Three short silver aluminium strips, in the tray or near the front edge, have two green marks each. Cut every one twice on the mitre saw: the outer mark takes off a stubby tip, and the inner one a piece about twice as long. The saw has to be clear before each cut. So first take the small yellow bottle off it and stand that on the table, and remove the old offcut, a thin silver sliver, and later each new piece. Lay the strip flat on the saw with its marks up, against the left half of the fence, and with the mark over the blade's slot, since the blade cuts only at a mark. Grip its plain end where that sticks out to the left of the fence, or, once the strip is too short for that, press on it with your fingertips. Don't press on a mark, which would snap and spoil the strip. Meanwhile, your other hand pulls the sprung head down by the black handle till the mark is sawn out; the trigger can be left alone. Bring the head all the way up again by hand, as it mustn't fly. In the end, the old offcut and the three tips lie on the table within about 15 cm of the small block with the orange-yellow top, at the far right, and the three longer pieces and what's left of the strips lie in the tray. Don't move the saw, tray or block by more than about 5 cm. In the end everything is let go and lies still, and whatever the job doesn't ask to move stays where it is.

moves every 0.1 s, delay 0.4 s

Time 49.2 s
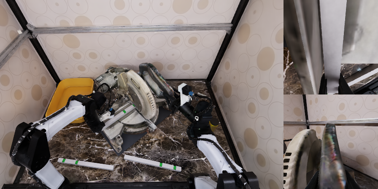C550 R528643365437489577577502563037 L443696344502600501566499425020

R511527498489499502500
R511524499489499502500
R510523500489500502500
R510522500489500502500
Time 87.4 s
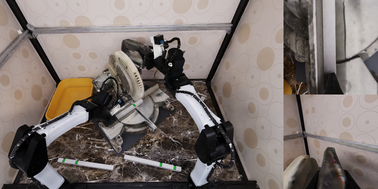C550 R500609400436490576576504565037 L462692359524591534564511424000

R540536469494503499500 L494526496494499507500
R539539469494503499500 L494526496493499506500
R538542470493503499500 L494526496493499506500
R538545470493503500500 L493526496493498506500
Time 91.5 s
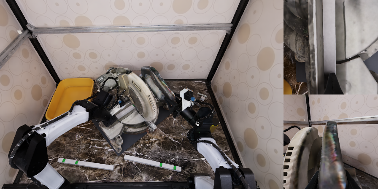C550 R529648363435487575575502566037 L462692359524591534564512424000

R515524492497504504490 L494526496493499506500
R515524492497503503490 L494526496493499506500
R515525492497503503490 L494526496493499507500
R515526492496503504490 L494526496493499507500
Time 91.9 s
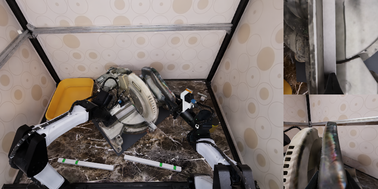C550 R530649362435484575575502566037 L462692359524591534564512424000

R516526492496504504490 L494526496493499506500
R516527492496504503490 L494526496493499506500
R516527491496504503490 L494526496493499506500
R515528491495503503490 L494525496494499506500
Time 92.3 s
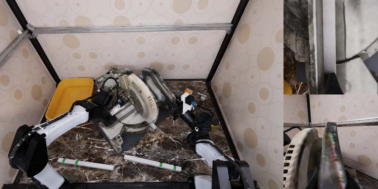C550 R530651362436481574575502566037 L462692359524591534564512424000

R515528491495503503490 L494526496493499507500
R515528491495503503490 L494526496493499507500
R514525492495503503490 L493526495493499507500
R514523493494503503490 L493526496493498507500
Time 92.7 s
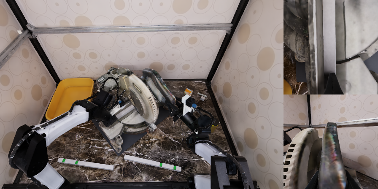C550 R531652361436478574575502566037 L462692359524591534564512424000

R513522493494503502490 L493526496493498507500
R513521493493503502490 L493526496493498507500
R513521494493503502490 L493526496493498507500
R513521494493503502490 L493526496493498507500
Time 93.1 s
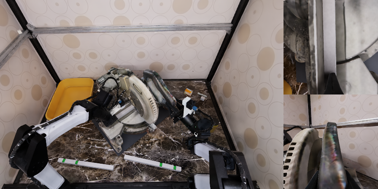C550 R531654360437476574575502566037 L462692359524591534564512424000

R513521494493503502490 L493526496493498507500
R513521494493503502490 L493526496493498507500
R513522493494503502490 L493526496493498507500
R514524492494503503490 L492526496493498507500
R514525492494503503490 L492526496493498507500
R514525492494503503490 L493526496493498507500
R513523492494503503490 L493526496493498507500
R513522493494503502490 L493526496493498507500
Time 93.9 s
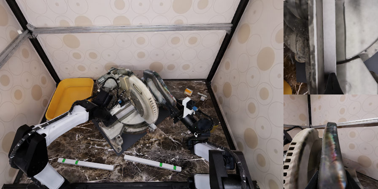C550 R531654360437476573575502566037 L462692359524591534564512424000

R513521493493503502490 L493525496493498507500
R512521493493503502490 L493526496493498507500
R513521493493503502490 L493526496493498507500
R512521493493503502490 L493526496493498507500
